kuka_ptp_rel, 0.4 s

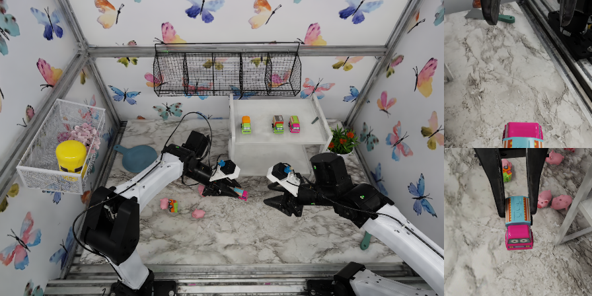R joints 32 59 56 -38 -29 -23, 210 -77 252, 30 76 -57, 93 -37 -1, 45. L joints -27 96 75 -49 64 70, 246 19 213, -26 -87 -43, -95 31 -4, 23. Camera -126 68 872, 63 -1 -77, -1 -100 1

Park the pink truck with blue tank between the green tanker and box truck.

R: PTP_REL {A1 -0.20, A2 0.18, A3 0.05, A4 -0.08, A5 -0.39, A6 -0.20}
R: GRIP(45.0)
L: PTP_REL {A1 0.07, A2 0.51, A3 0.53, A4 -0.77, A5 0.15, A6 0.45}
L: GRIP(17.9)
